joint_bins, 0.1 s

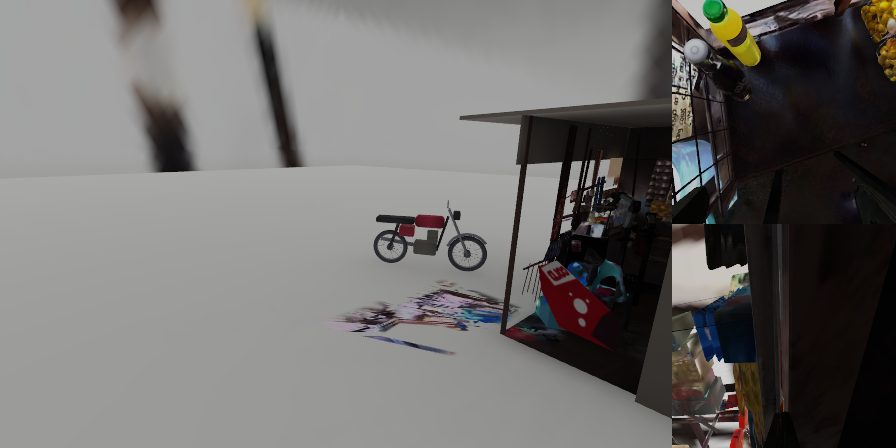R joints -56 155 76 76 -76 88, 404 -539 -8, 94 33 -1, -1 1 -100, 2. L joints -17 78 99 -85 -8 -13, 274 171 300, 46 1 -89, -3 -100 -2, 92. Camera -2435 4673 1053, 92 -32 -22, -33 -95 0

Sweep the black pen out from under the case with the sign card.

128 128 128 127 129 128 0 128 128 128 128 128 128 255
